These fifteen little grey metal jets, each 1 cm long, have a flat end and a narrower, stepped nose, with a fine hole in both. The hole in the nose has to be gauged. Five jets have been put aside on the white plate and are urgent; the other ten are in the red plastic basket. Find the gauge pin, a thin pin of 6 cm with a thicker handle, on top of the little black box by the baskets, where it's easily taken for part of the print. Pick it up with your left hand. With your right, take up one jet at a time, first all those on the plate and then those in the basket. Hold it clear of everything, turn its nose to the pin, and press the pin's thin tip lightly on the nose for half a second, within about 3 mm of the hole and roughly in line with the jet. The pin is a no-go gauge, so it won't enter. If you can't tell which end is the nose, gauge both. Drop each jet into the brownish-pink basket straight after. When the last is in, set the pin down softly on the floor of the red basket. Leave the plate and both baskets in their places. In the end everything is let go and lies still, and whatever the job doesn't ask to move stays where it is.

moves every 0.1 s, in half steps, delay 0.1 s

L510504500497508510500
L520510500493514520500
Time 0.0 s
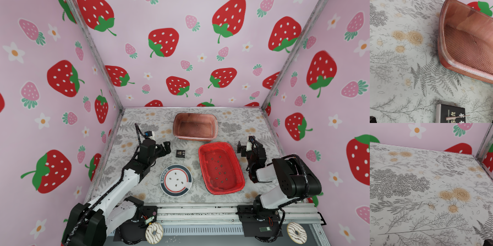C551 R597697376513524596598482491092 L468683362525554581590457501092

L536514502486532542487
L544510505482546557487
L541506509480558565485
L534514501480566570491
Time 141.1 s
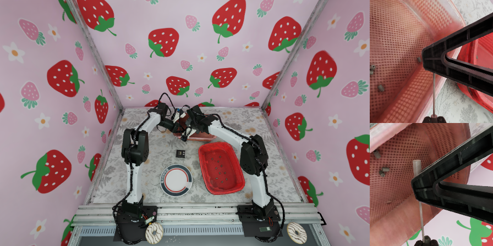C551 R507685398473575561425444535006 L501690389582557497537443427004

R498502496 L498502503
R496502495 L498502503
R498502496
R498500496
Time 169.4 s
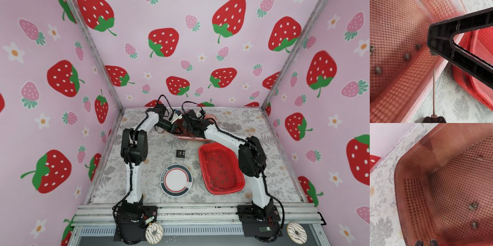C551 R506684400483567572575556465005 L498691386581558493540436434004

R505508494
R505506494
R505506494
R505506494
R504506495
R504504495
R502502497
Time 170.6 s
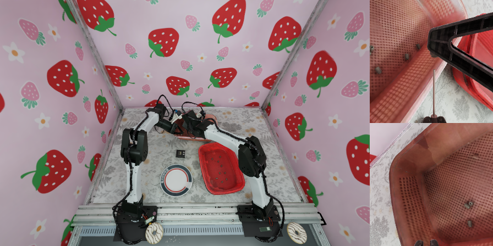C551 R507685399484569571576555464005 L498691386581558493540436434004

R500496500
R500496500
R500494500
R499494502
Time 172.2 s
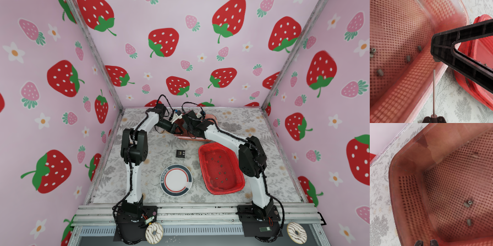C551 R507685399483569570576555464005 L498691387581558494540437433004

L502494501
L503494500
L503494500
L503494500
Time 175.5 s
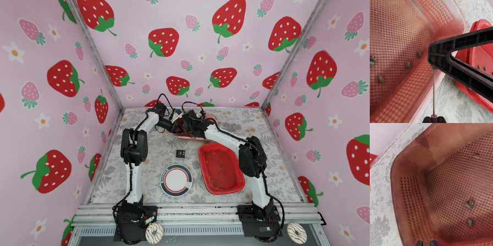C551 R507684399483569571576555465005 L499690388582557496539439431004

L504502505
L502502504
R500506497 L502504504
R500506497 L500504503
R500506497 L502504501
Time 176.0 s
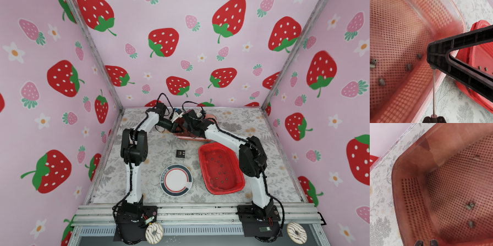C551 R507684399483568571575555464005 L499690389583556496538440430004

R498508496 L502506501
R498508496 L500506500
R500508497 L500506500
R498508496 L500504500
R498508496 L500506500
R500506497 L500504500
R498506496 L500504500
R498508496 L500504500
R500506497 L500504500
R500506497 L500504500
R500506497 L500504500
R500506497 L500504500
R500506497 L500504500
R501506498 L494506495495498504497
R500504500 L484510491489496504497
R503504502 L481510488488496506497
R506504505500502500500 L481512485485496506497
R515488494496498495517 L481512485485496506497
R523472483494494488517 L482510487488496506497
R544468448485480474510 L487510488488496506497
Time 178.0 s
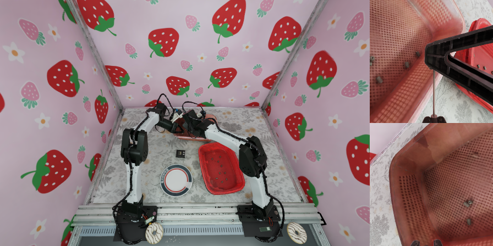C551 R507685398483571569577553464016 L499690388582557495538439431004

R562454422481470465500 L488508486491498506497
R584454390475458456500 L487508490491496506497
R595472371470452450500 L486508492491496506497
R601500363464446448500 L486508492491496506497
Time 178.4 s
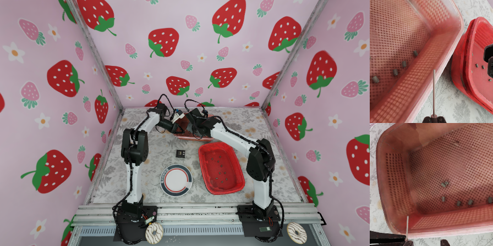C551 R514679386482579558588539473022 L500690387582557494538438431004

R601516361461442445500 L486508492491496506497
R602530359457438447500 L486508492491496506497
R605534359456436452500 L486508492491496506497
R607556360457434457500 L486508492491496506497
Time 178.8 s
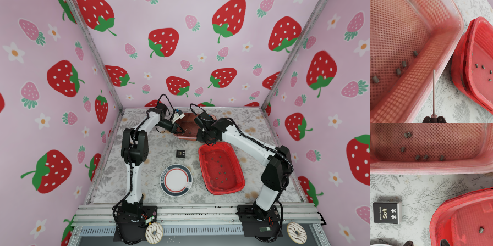C551 R526679365487592538599515496022 L500690387582557494538438431004

R608576361456434462500 L488508493494496505497
R603594367458432466500 L488508496495496504497
R598600381459432471500 L491506498
R580590408467440480500 L495504496
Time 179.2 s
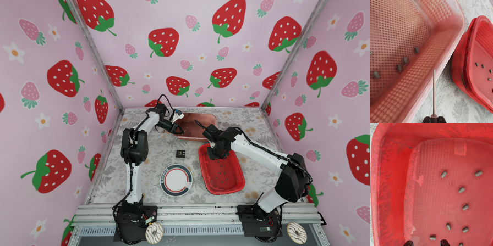C551 R541691342495599512596501528022 L499690387582557494539437433004

R564578433477448487500 L498504496
R538554463489464494500 L499502494
R522536484497478498500
R512518501501488498500 L501496498
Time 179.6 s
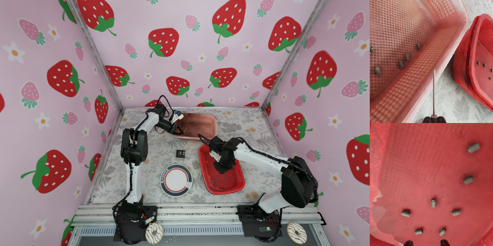C551 R550703330500600498586500551022 L498692386581558493540436435004

R511510506 L502494501
R512506504 L502492501
R516506502 L502492501
R518506499499502494500 L502492501
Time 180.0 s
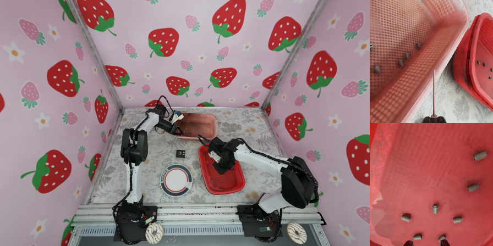C551 R549704331499600500584501555022 L498692386581558493540436435004

R518506499498502493500 L502492501
R517504498498502493500 L502492501
R511502498 L502494501
R510502497 L502494501
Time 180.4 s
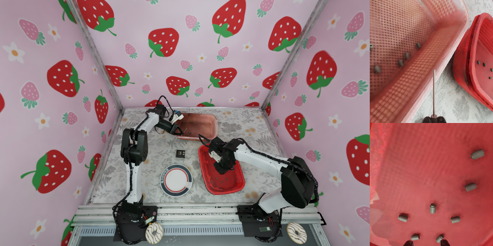C551 R550704331499600499584501554022 L498692386581558493540436435004

R510502497 L500494500
R507502498 L500494500
R504502498 L500494500
L500494500
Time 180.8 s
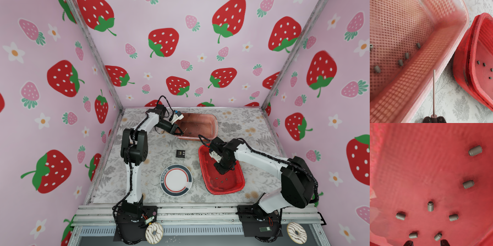C551 R551704331500600499584500554022 L498692386581558493540436435004

L500494500
L500494500
L500494500
hold
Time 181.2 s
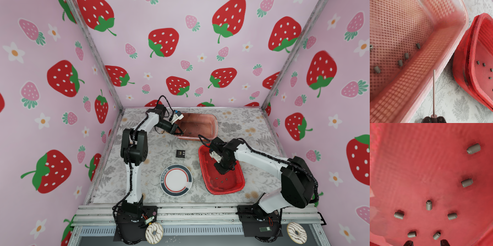C551 R551704330501600499584500554022 L498692386581558493540436435004

hold
hold
hold
hold
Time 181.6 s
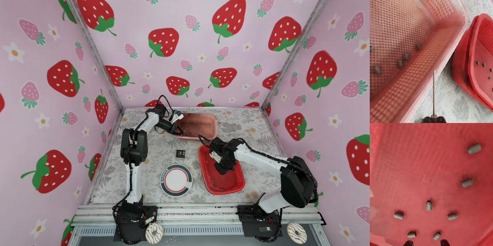C551 R551704330501600498584500554022 L498691386581558493540436434004

hold
R496518502502500501500
R493538502503498502500
R492550504
R491550506504498505500
R486536512507498508500
R486524512507498508500
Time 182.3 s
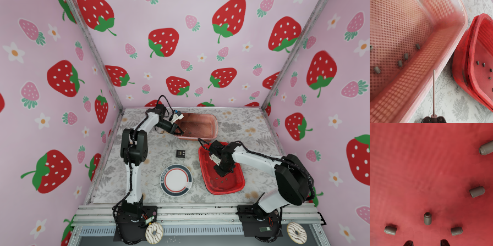C551 R552711329502600497584499554022 L498691386581558493540436434004

R487514510505500506500
R490508507504500505500
R492504504
R495504504
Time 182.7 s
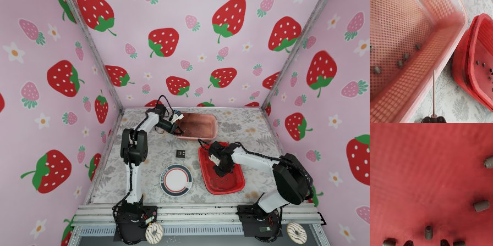C551 R551713331501600499584500554022 L498691386581558493540436434004

R496504502
R496504502
R494504501
R496502499
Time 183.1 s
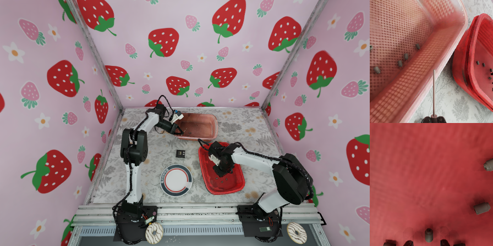C551 R551714331500600500584500554022 L498691386581558493540436434004

hold
hold
hold
hold
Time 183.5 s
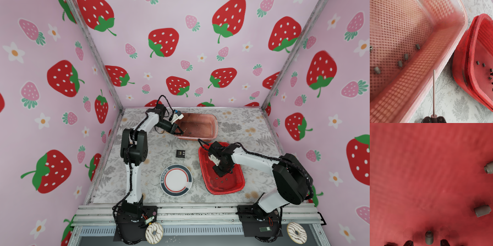C551 R551714331500600500584500554022 L498691386581558493540436434004

R501502498
R502506497498498496500
R501506498
R501506498
hold
R497498500
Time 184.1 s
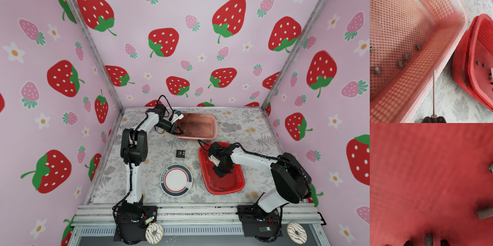C551 R551715331501600499584500554022 L498691386581558493540436434004

R497498500500500500484
R497498500500500500484
R499498502500500500493
hold
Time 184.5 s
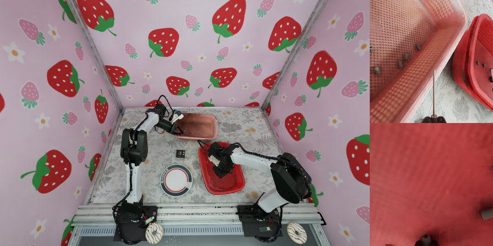C551 R551715330500600499584500554005 L498691386581558493540436434004

hold
hold
R500478503500498500506
R500458503503496500500
R486412525512476504500
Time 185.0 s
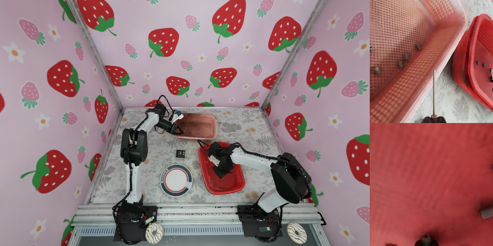C551 R551714330501600498584500554005 L498691386581558493540436434004

R473372545520456507500
R451350584533428510500
R439354610542408507500
R437394626548398496500
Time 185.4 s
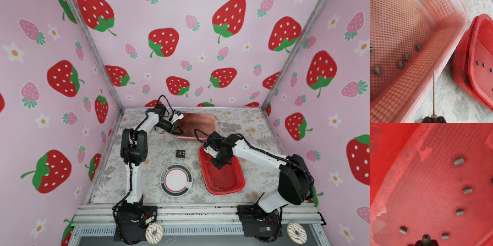C551 R543696341494599510571497571005 L498691386581558493540436434004

R438434638551392489500
R439472650556392480500
R434482666564392478500
R427480678572394474500
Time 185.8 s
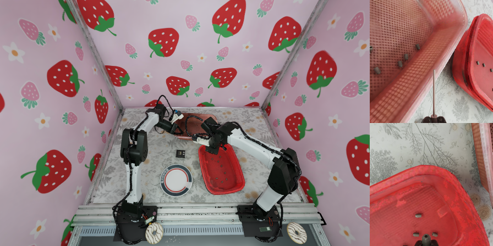C551 R532687359488596526526478594005 L498691386581558493540436434004

R418472687579394472500
R419466679579396465500
R420462671579398459500
R429458640571404456500
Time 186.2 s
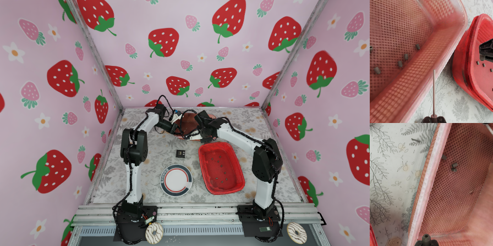C551 R521690383481587545472452583005 L498691386581558493540436434004

R434458613565408454500
R446458572551430463500
R451458545538448473500
R460462523527468488500
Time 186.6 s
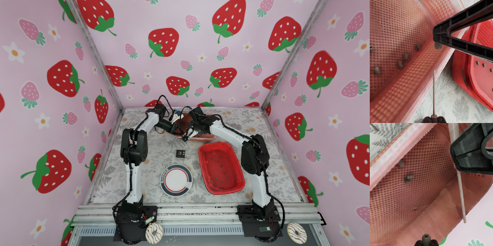C551 R512690396476580555432446550005 L498691386581558493540436434004

R463464509519478495500
R469470504516486499500
R474472508513492502500
R483472512512496504500
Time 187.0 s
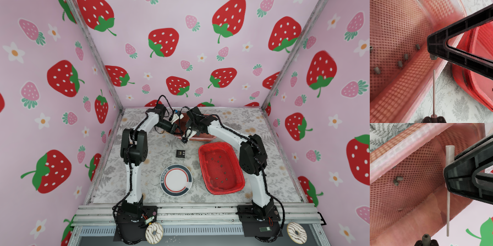C551 R508689396474579556424448538005 L498691386581558493540436434004

R488472516511498506500
R489472517511500506500
R489472517511500506500
R489472517511500506500
R489472517511500506500
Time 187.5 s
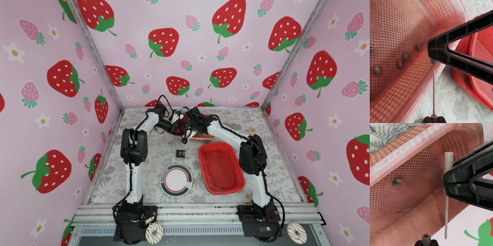C551 R508689396474579556423448537005 L498691386581558493540436434004

R491474516511500506500
R493482512508500506500
R495490506
R498494503
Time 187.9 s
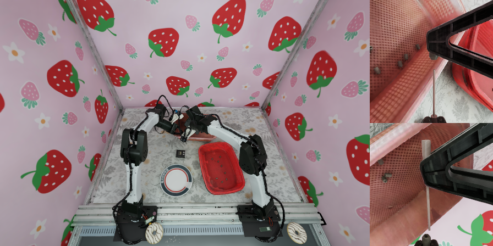C551 R506686398472576559424445535005 L498691386581558493540436434004

hold
hold
hold
hold
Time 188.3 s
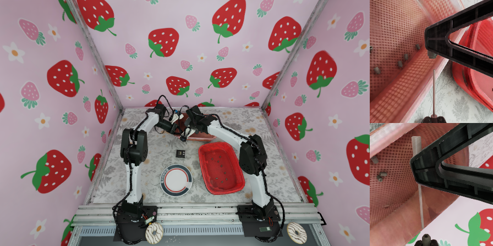C551 R506686398471575560425444534005 L498691386581558493540436434004

hold
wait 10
L502500504502500501497
L502498507504500498497
L504498508506502499497
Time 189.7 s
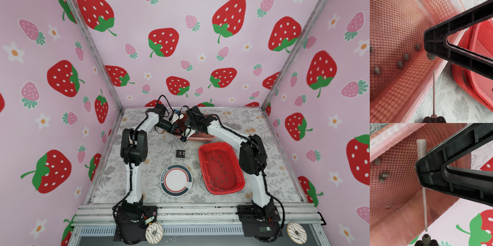C551 R506686398472575559425444534005 L498691386581558493540436434004

R500496500 L505500506
R500496500 L505500506
L504504505
R500496500 L503508502
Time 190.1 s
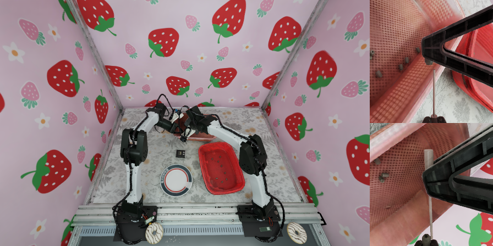C551 R506686398472575559425444534005 L498690387581558494540438433004

R500496500 L504508501
L503508500
R500496500 L503508500
L502508501
L502508501
L500508503
L500508503
L500508503
L500508500
L500504500
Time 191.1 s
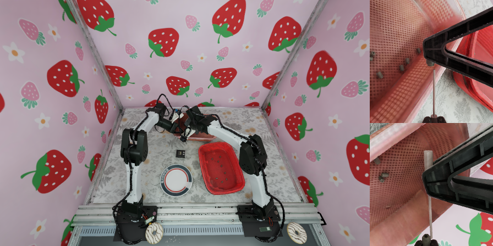C551 R506686398471575560425444534005 L498690387581558494540438432004

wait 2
L500504500502500501497
L502506501
L503506500503500502497
L501506498
